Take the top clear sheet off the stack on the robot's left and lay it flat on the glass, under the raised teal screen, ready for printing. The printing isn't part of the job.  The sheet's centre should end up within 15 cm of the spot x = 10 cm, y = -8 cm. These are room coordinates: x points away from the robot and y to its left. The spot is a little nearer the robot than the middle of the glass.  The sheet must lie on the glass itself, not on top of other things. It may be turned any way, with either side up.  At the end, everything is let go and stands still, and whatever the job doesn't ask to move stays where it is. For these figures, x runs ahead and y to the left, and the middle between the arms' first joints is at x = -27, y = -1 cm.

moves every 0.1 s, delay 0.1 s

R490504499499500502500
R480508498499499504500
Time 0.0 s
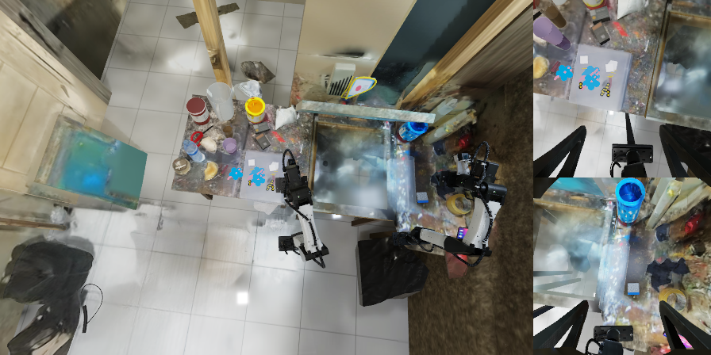C575 R708780325498587548600502501094 L528785321497589546600500505094

R468513497498499507500
R461513495498500509500
R466507496500502509500
R466507496501503509500
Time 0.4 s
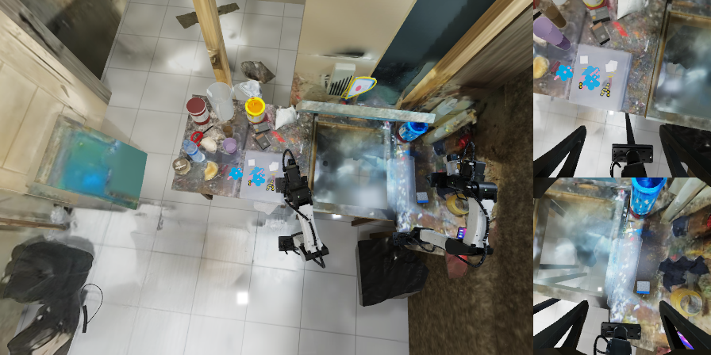C575 R698785325491590543600507506094 L528785321497589546600500505094

R464508497501503510500
R458510496500502511500
R470505498501503509500
R469505499501503510500
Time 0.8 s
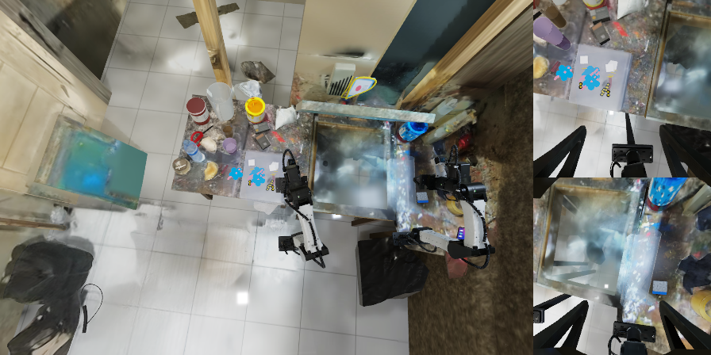C575 R685791323483590539598516507094 L528785321497589546600500505094

R466506499501503511500
R457509497500501512500
R467505498501502511500
R466504499501503512500
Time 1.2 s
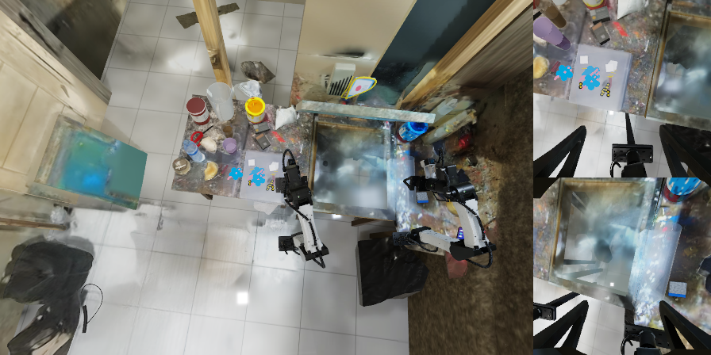C575 R677795322477590537597522507094 L528785321497589546600500505094

R463505499500502513500
R454507497499501514500
R464504498500501512500
R463505499499501512500
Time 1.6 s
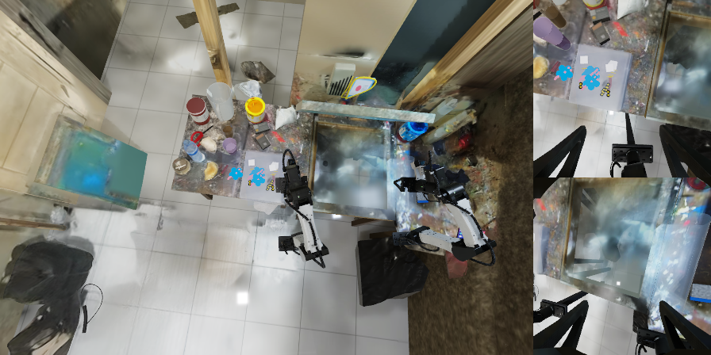C575 R666798321470588536595529507094 L528785321497589546600500505094

R461507500499501513500
R453511498498500514500
R463508499498501512500
R462508501497501512500
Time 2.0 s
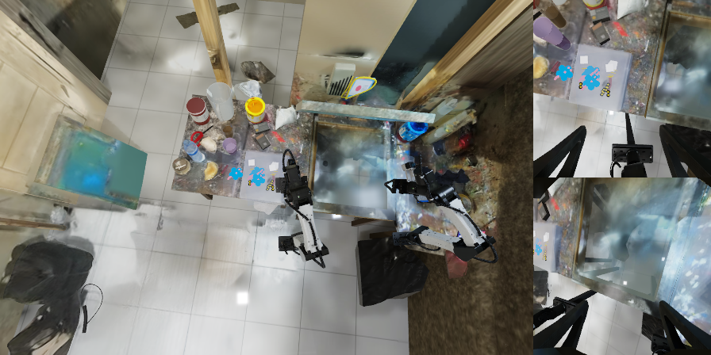C575 R656802320462586534592537508094 L528785321497589546600500505094

R459509502497501512500
R451513500496499513500
R461510500497500511500
R461508500497500512500
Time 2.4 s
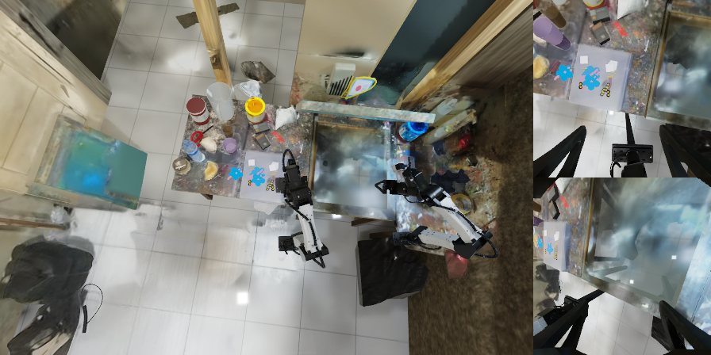C575 R645806319455584532589545507094 L528785321497589546600500505094

R458508500497500513500
R451511499496499514500
R461510499496499511500
R460508500497499512500
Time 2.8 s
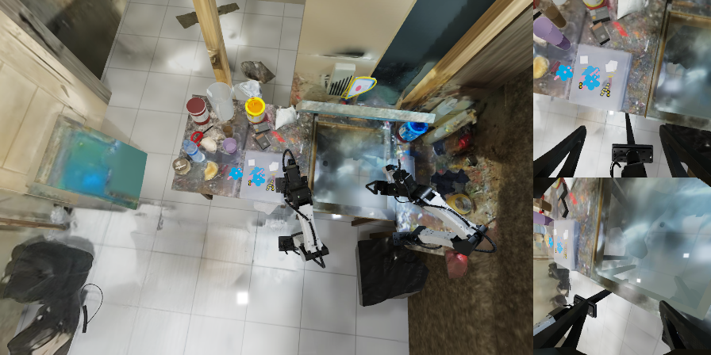C575 R634810319448581529585552506094 L528785321497589546600500505094

R457507499497499513500
R450510498497498514500
R460509498497499511500
R459507499497499512500
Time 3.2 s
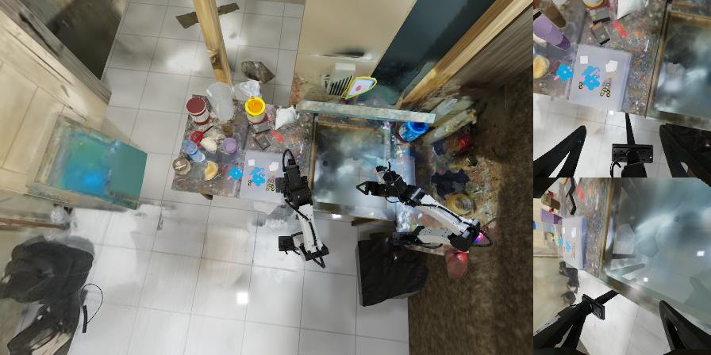C575 R623814319442577526581559506094 L528785321497589546600500505094

R457506499497499513500
R450509498496498514500
R460508497496498511500
R459507497496498512500
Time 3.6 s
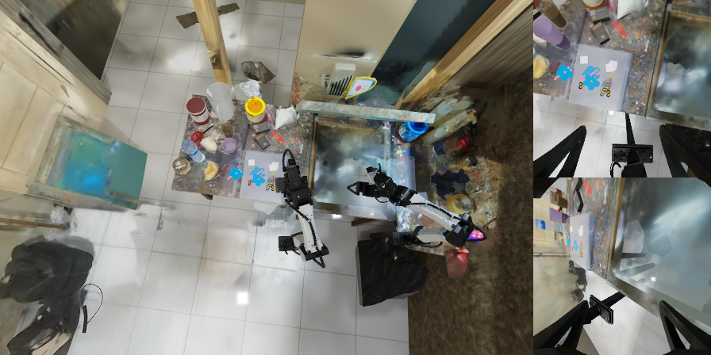C575 R612818319435573524575565505094 L528785321497589546600500505094

R457505498497498513500
R450509497496498514500
R459506496497498512500
R458503497497498513500
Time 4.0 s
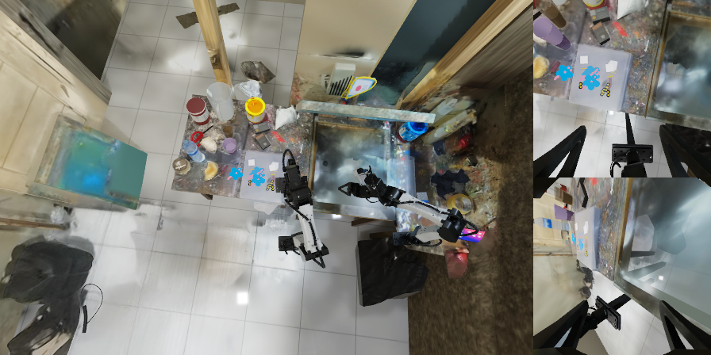C575 R602824318430568521570571503094 L528785321497589546600500505094

R455499499497498514500
R448503499497497515500
R456499499497497513500
R453491500499497515500
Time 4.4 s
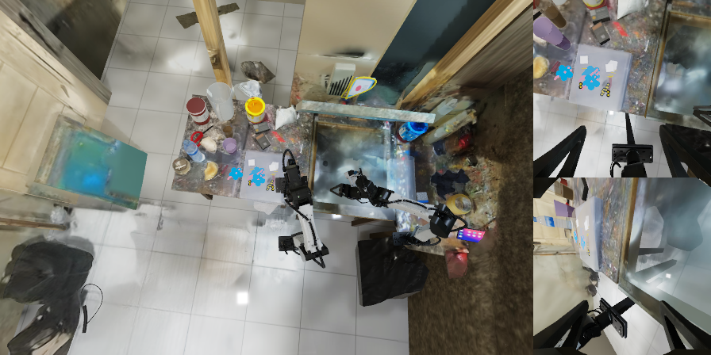C575 R592830317426565517566575500094 L528785321497589546600500505094

R449486501499497517500
R441489501499497518500
R453492499499497515500
R454493499498497514500
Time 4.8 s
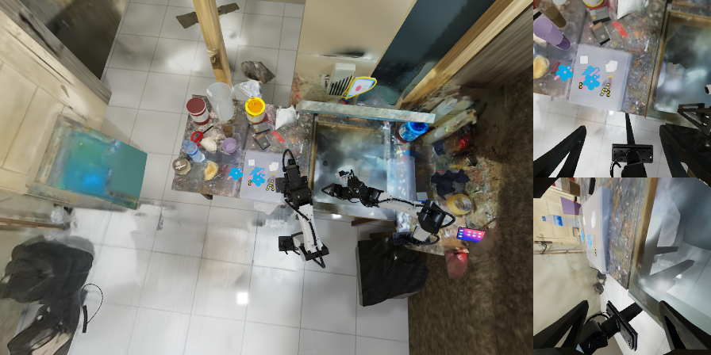C575 R580833317420558515559581500094 L528785321497589546600500505094

R452491500498497515500
R443491501498496517500
R455492498498496514500
R455494497498496514500
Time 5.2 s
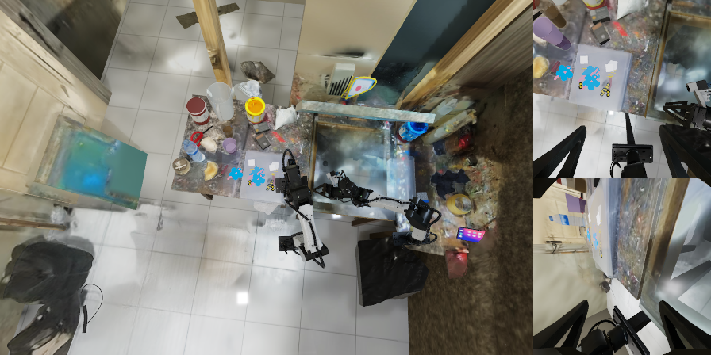C575 R569836318415551513552586498094 L528785321497589546600500505094

R453493498497496515500
R446493499498496516500
R456494496498496514500
R462493495498496512500
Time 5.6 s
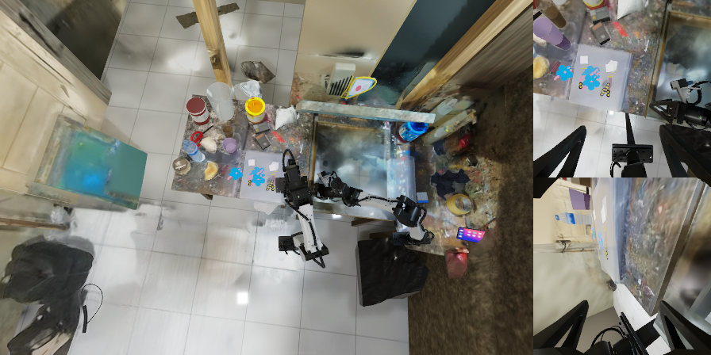C575 R557839319411544511544590496094 L528785321497589546600500505094

R466491497498497511500
R466490499499497510500
R470492497499497509500
R474495495499497507500
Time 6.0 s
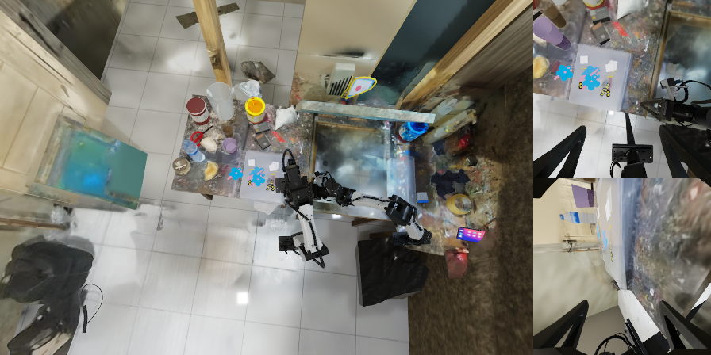C575 R549840320408539510538592495094 L528785321497589546600500505094

R477495495499497506500
R479495495500497506500
R481495496500497505500
R482497496500497504500
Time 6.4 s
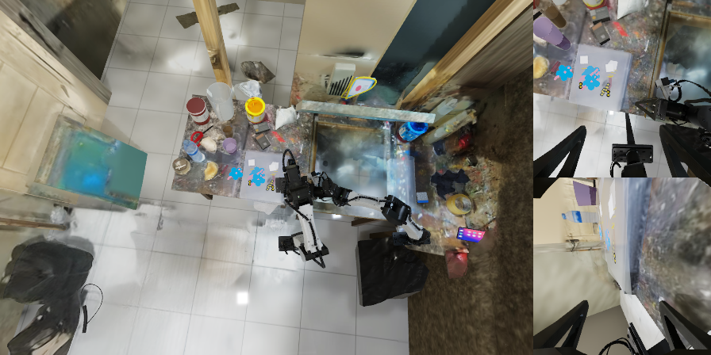C575 R545840320407536510536593495094 L528785321497589546600500505094

R482498495500497504500
R484499494499497503500
R488500494499498502500
R491500494
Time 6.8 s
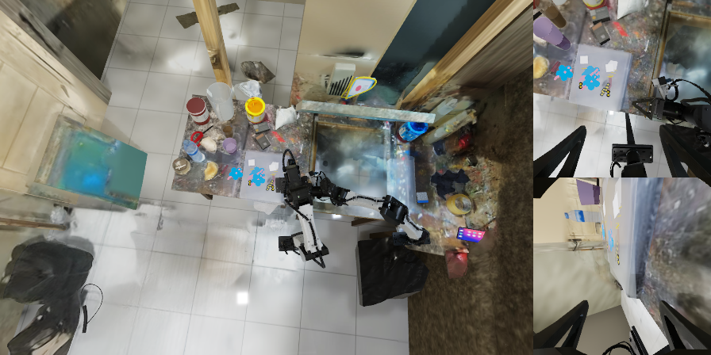C575 R542839320406534509534594496094 L528785321497589546600500505094

R492501494
R493501495
R493501495
R493501495
R493501495
R493501495
R494501495
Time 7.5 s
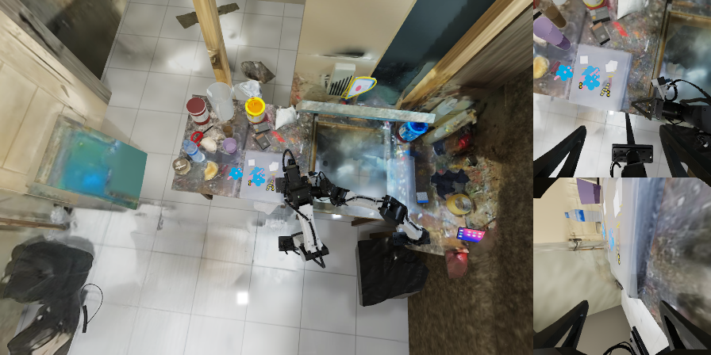C575 R541839320406534509534594496094 L528785321497589546600500505094

R496501496
R497500498
R497500499
R497500499
R497500499
R498500499
R498500498
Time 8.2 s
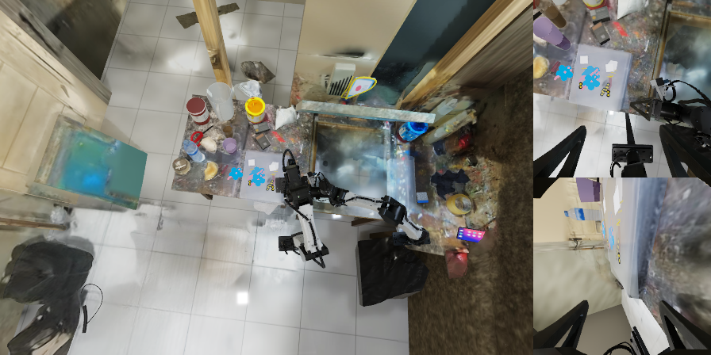C575 R540840319406534509533594495094 L528785321497589546600500505094

R498500498
R498500498
R498500498
R499500498
R499501498
R499500498
R499500498
R499500498
R499500498
R496506497
R494511495
R486512495
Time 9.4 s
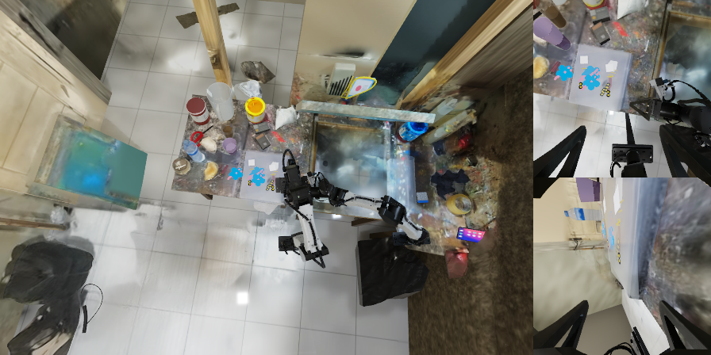C575 R539840319406534508533594495094 L528785321497589546600500505094

R480510496500498501500
R475502500
R475500501
R481503501
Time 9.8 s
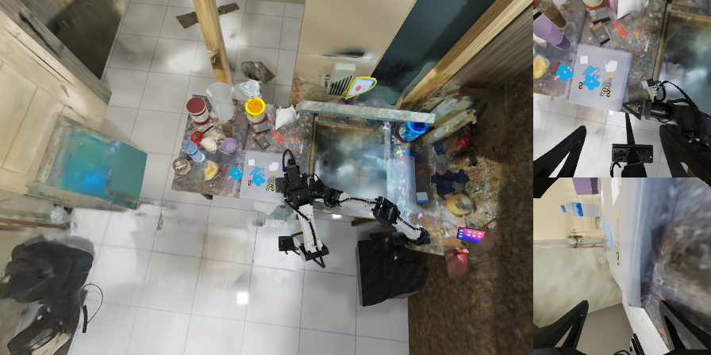C575 R532843318405531506531595496094 L528785321497589546600500505094

R485506501
R492508501499501496500
R496508502499501496500
R502502502499501498481
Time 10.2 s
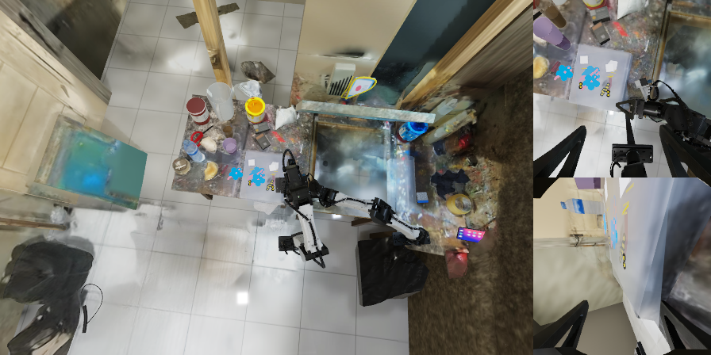C575 R526842318405531505531595497094 L528785321497589546600500505094

R504496503500501500481
R505490503500501501471
R506486502500501502481
R507481502500501503471
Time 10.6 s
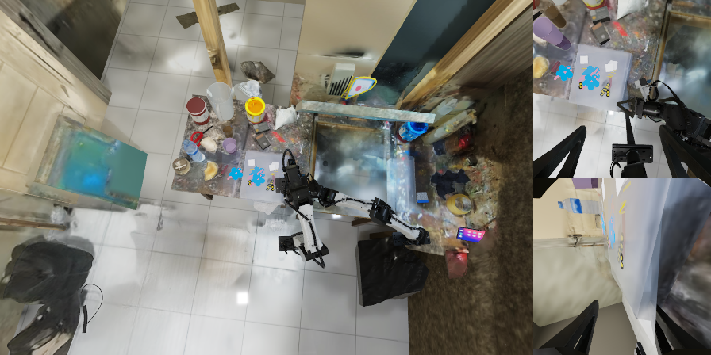C575 R526843318405532505532595496062 L528785321497589546600500505094

R506473503501501505480
R503460504502501508471
R501449505503501510481
R499443505504501511471
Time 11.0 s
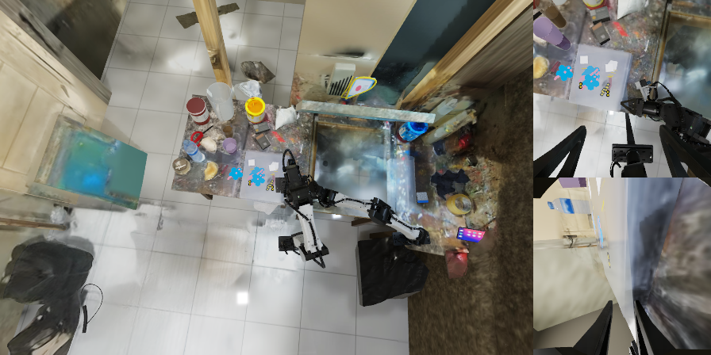C575 R528848317406535505535594493025 L528785321497589546600500505094

R499440505504501511480
R500441505503501510490
R506469504498502500500
R508477504498502499500
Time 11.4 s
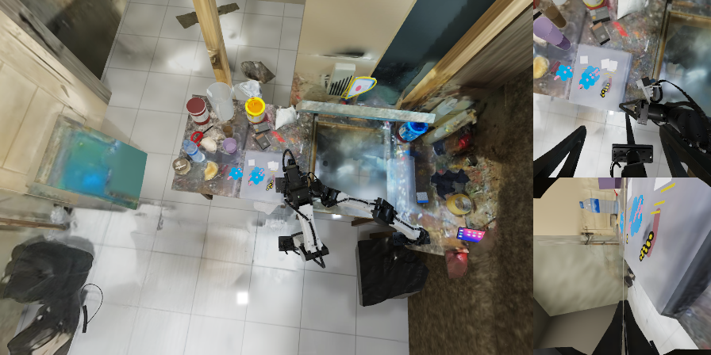C575 R526832317403523505523597499002 L528785321497589546600500505094

R508464505
R512453504499502502500
R515443504499502503499
R514447504500502504499
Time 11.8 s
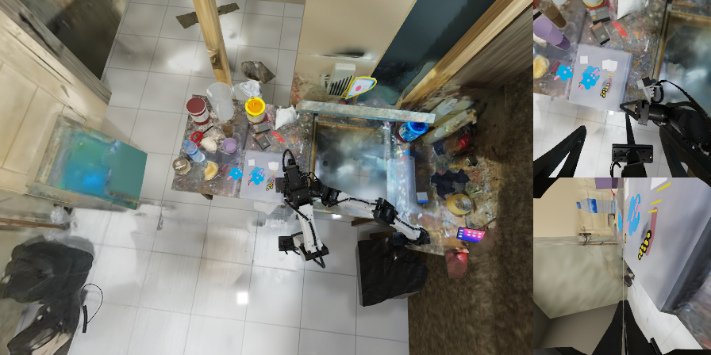C575 R527831317403525505524597496002 L528785321497589546600500505094

R511453503501501505499
R509464504502501504499
R508472504502501503499
R508474504502501503499
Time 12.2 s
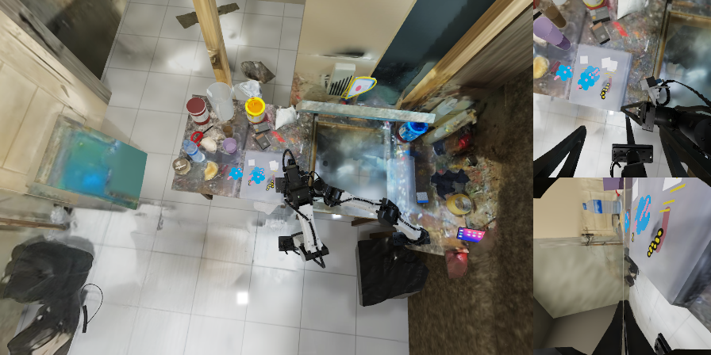C575 R528825316403524505523597496002 L528785321497589546600500505094

R507472504502501503499
R507472504502501503499
R507471504502501504499
R507470505502501504499
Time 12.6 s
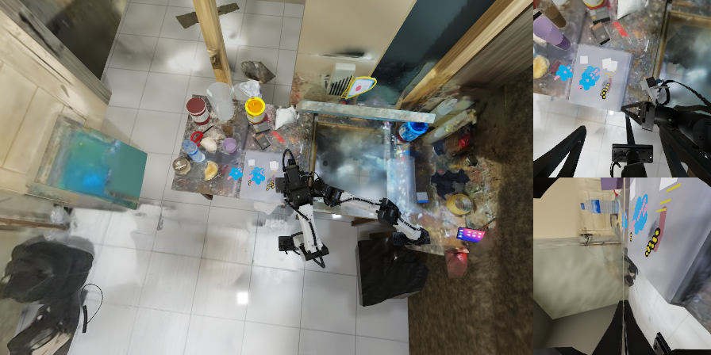C575 R528826316403525505524597495002 L528785321497589546600500505094

R507470505502501504499
R507470505502501504499
R507470504502501504499
R507470505502501504499
R507470504502501504499
R507469504502501504499
R507470505502501504499
R507470505502501504499
R507470504502501504499
R507470505502501504499
R507470505502501504499
R507470505502501504499
R507470505502501504499
R507470504502501504499
R506470504502501504499
R505472505502501504499
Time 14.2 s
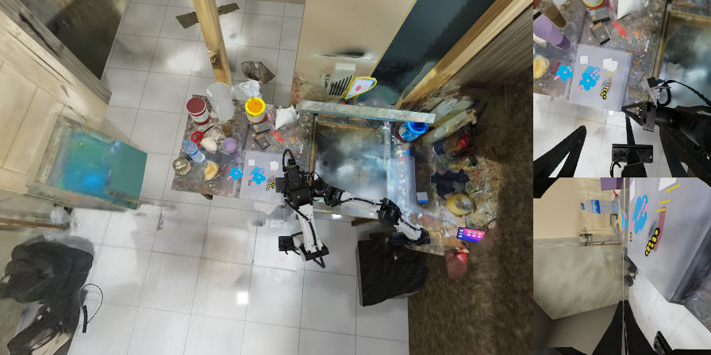C575 R529824316403525505524597495002 L528785321497589546600500505094

R503478504502501504499
R503484504502501503499
R503485503502501503499
R503485503502501503499
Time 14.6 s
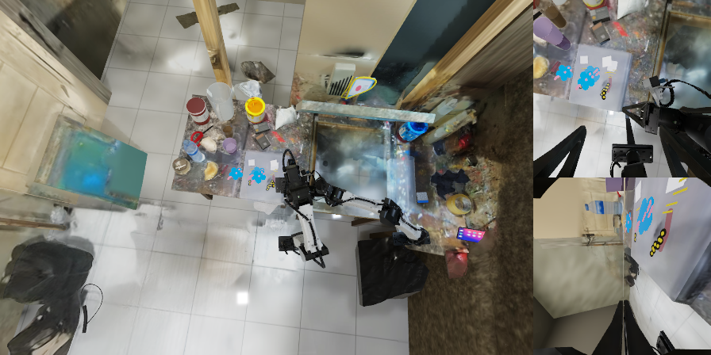C575 R529822316403523505523597496002 L528785321497589546600500505094

R503484503502501503499
R502482504502501503499
R502482504502501503499
R502481504502501503499
R513482504502501503499
R524481504502502503499
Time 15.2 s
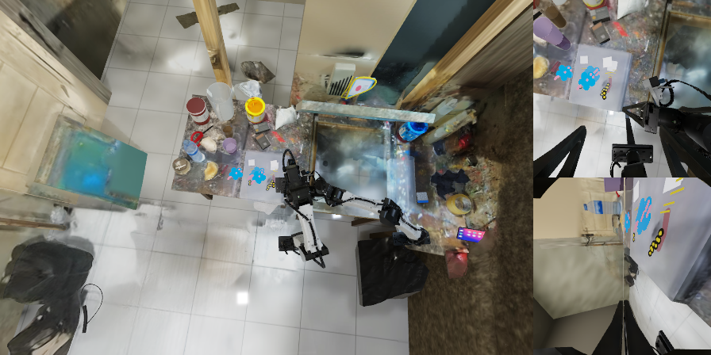C575 R529823316403524505524597495002 L528785321497589546600500505094

R537480505502503504499
R541472507504503506499
R536469507504503508499
R536470507505502508499
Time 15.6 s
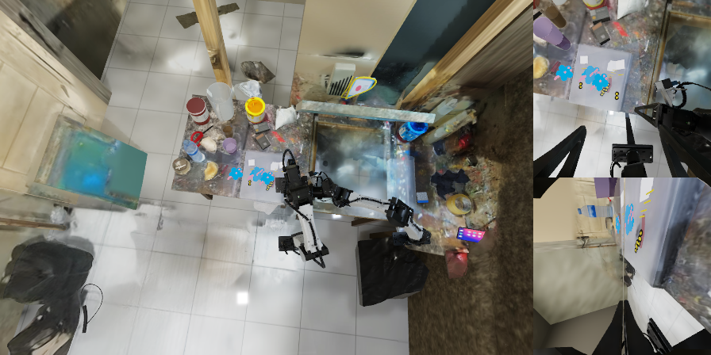C575 R541825316405529507528596492002 L528785321497589546600500505094

R537473505505502508499
R541477503504502507499
R530475504505501507499
R530474504505501508499
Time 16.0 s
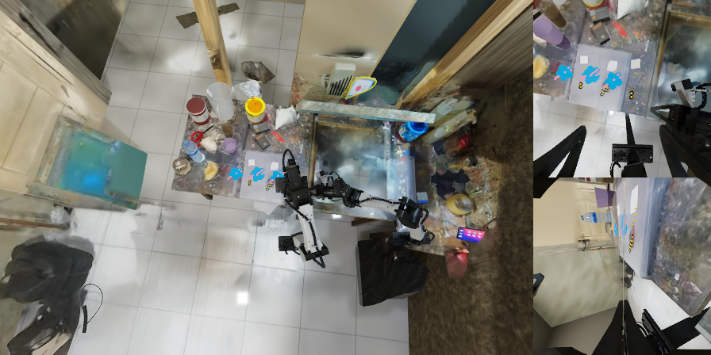C575 R554825317405529510529595491002 L528785321497589546600500505094

R533476504506501507499
R542480502505502506499
R532479503506501506499
R531479504506501507499
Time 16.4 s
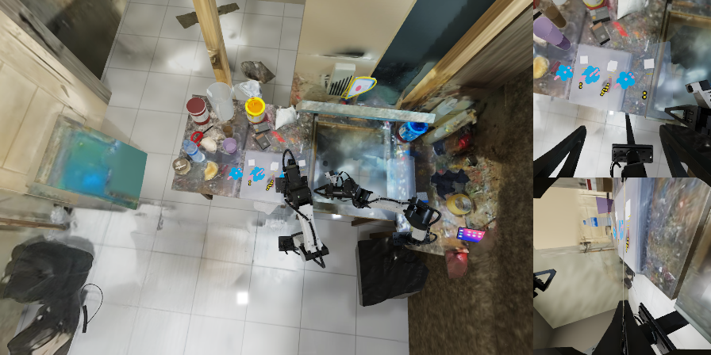C575 R566824317405529512528595489002 L528785321497589546600500505094

R533481503507501506499
R541485501506501505499
R532484502506501505499
R531483503507501506499
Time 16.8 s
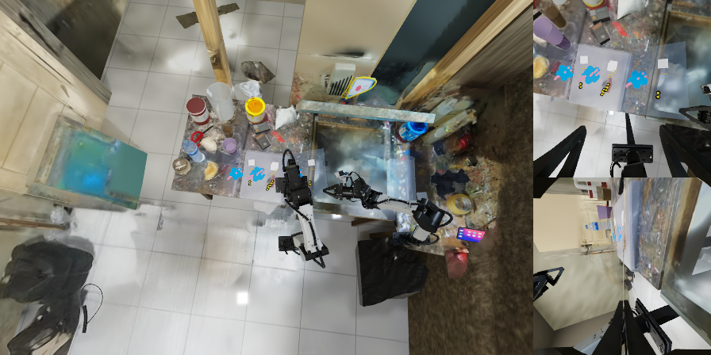C575 R578824318405529515527595488002 L528785321497589546600500505094

R533485502507500505499
R541489501506501504499
R532487502506500504499
R531487501507500505499
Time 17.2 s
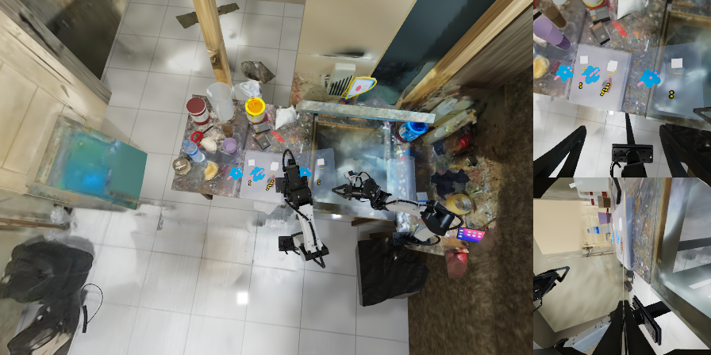C575 R590824318406529517527596488002 L528785321497589546600500505094

R533490500507500504499
R541494500506500503499
R532492501506500503499
R531492500506500504499
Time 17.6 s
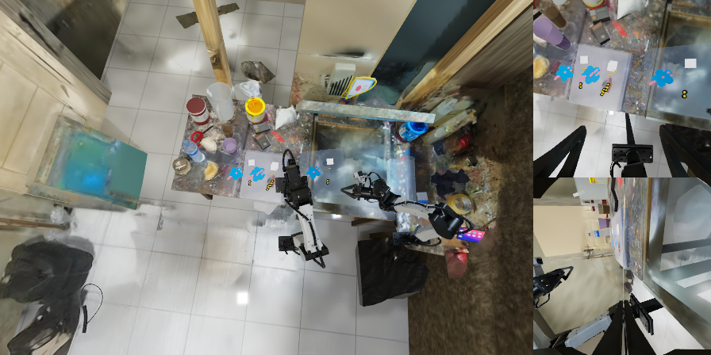C575 R602825319406528520526596487002 L528785321497589546600500505094

R533494499506499503499
R540498498506499503499
R531495500506499503499
R530497498507499503499
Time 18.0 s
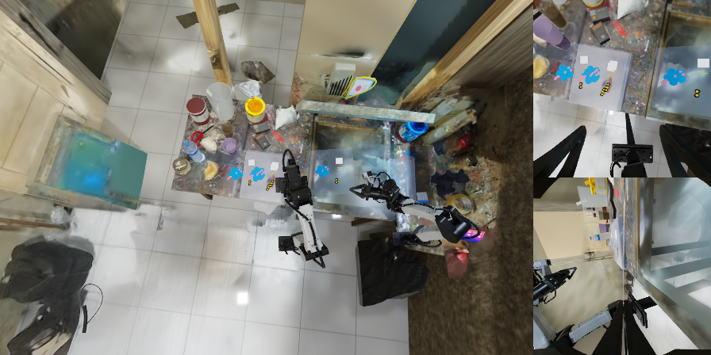C575 R614826319407528523525596486002 L528785321497589546600500505094

R532499497507498502499
R539502497506499502499
R530499498506499502499
R529501496506498501499
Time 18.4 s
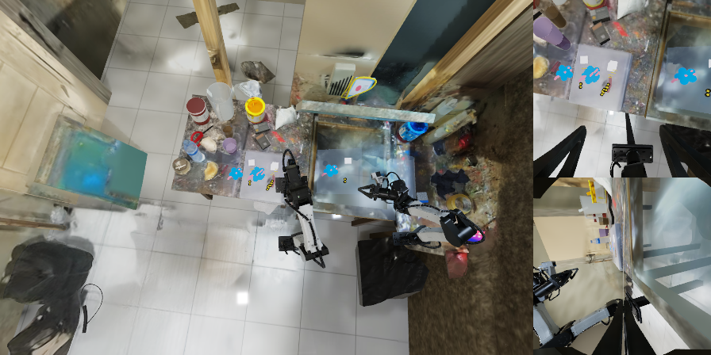C575 R625828320407528526525596486002 L528785321497589546600500505094

R531504495506498501499
R537508496505498501499
R530507496505498501499
R523506494505497501499
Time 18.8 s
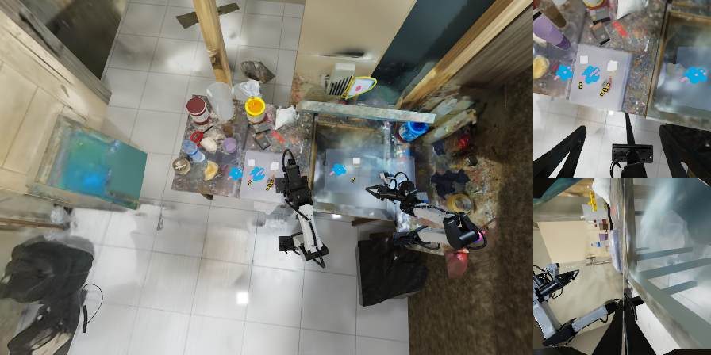C575 R638831321408527530524596485002 L528785321497589546600500505094

R519506493505496501499
R519506493505496500499
R517505495505497500499
R513505493505496500499
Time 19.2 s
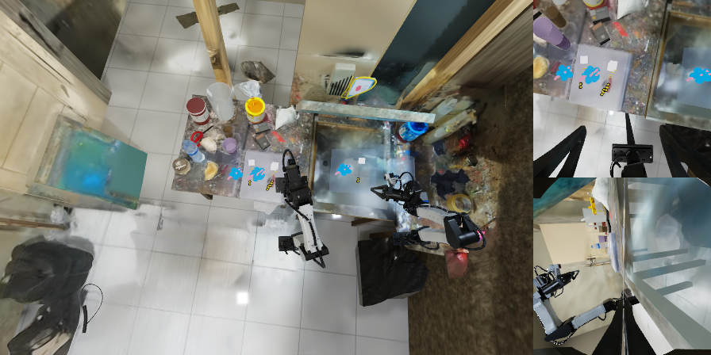C575 R644833321408527530524596486002 L528785321497589546600500505094

R510507492503496500499
R508507492502497500499
R508508492501497500499
R508509493
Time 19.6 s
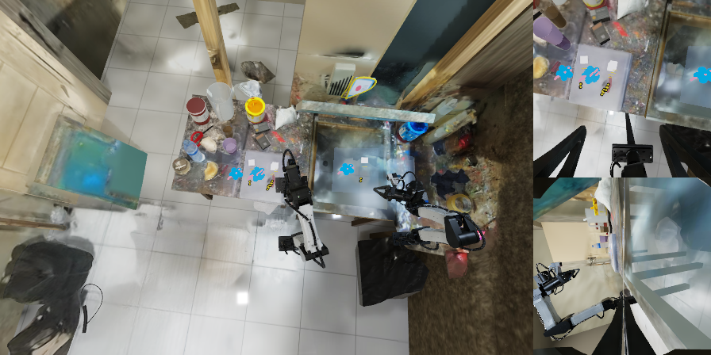C575 R647834321408525530523597489002 L528785321497589546600500505094

R508510494
R506510493
R504511492
R502509492
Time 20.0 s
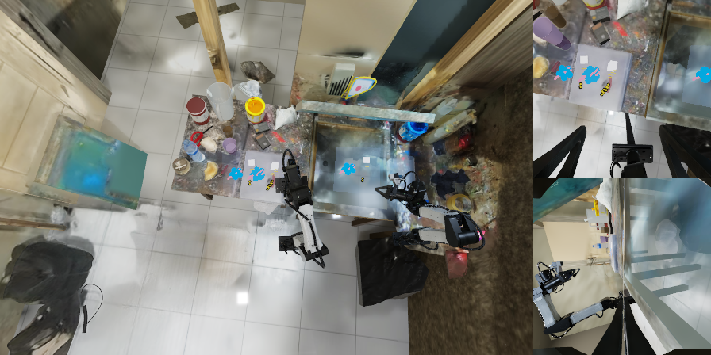C575 R649834321408525531523597491002 L528785321497589546600500505094

R501509492
R501510492
R501510493
R501510493
R501509493
R501509493
R501509493
R501509493
R501509493
R501509493
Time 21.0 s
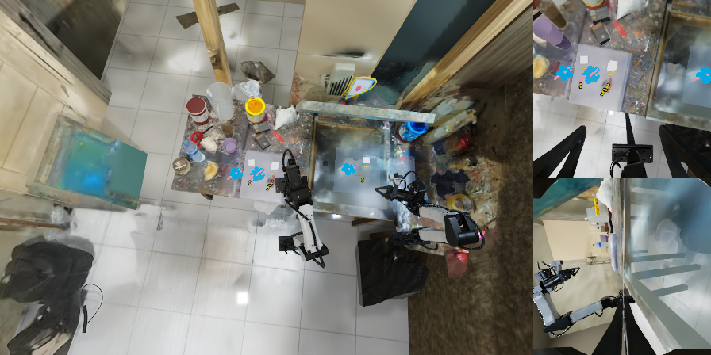C575 R650834321408524530523597492002 L528785321497589546600500505094

R501508494
R500505496
R500502498
hold
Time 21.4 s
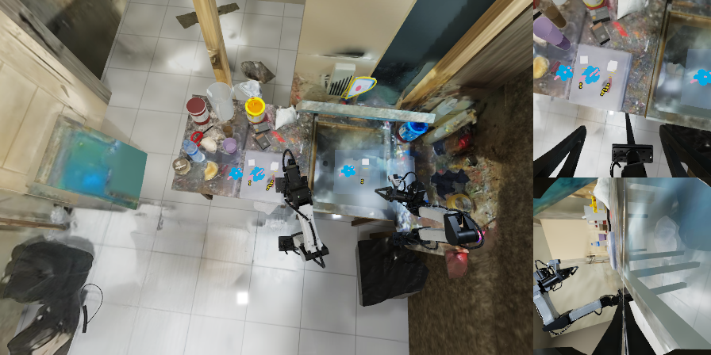C575 R650836319408525529524597491002 L528785321497589546600500505094

hold
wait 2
R499503500499500499518
R497505500499500498518
R496507501499501496532
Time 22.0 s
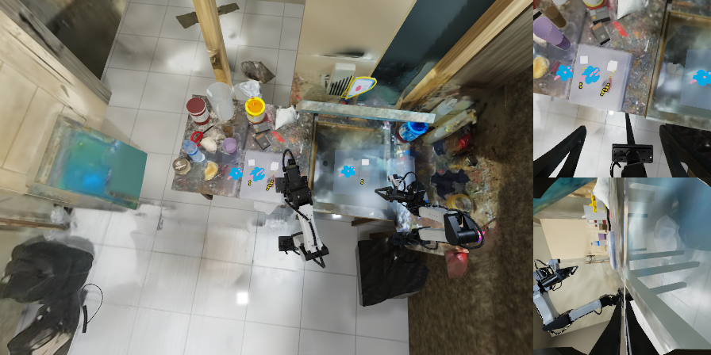C575 R650836319408525528524597491012 L528785321497589546600500505094

R495509503498501495519
R494510504498501493529
R494510507498502491520
R493508511499503490529
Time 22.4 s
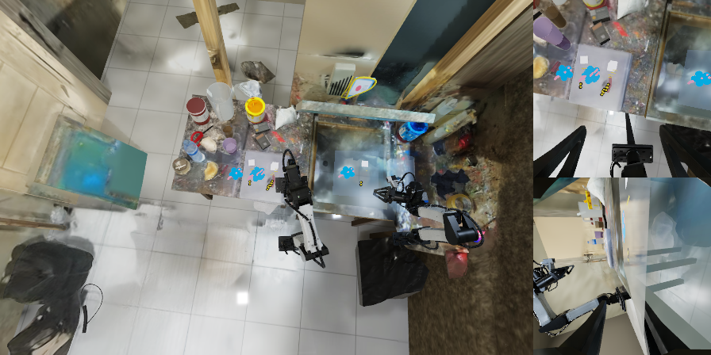C575 R649839317408529526527596488051 L528785321497589546600500505094

R493506513499503489519
R492507514499503489529
R492508514499503488520
R493508513498503483510
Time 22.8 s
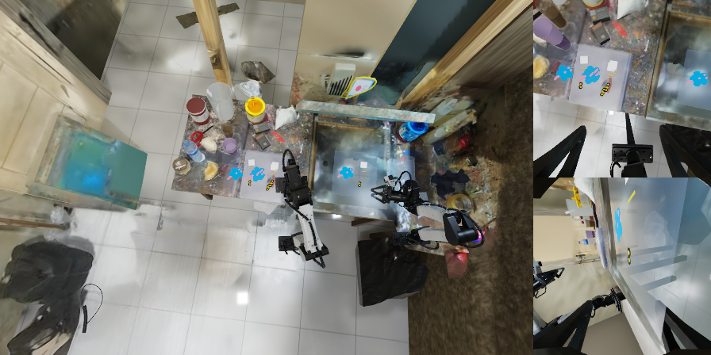C575 R646841318411538524536592486093 L528785321497589546600500505094

R495508512496504477500
R503507509495504474500
R512506504494504473500
R524505499495504476500
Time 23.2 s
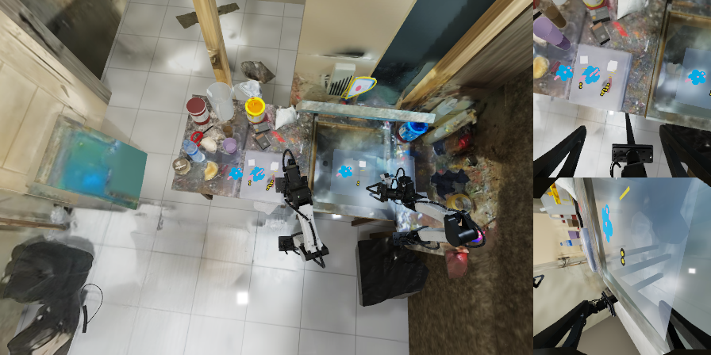C575 R644843320418553521550584482093 L528785321497589546600500505094

R531504494495503478500
R536495491497502482500
R538484492498502485500
R536465494500501489500
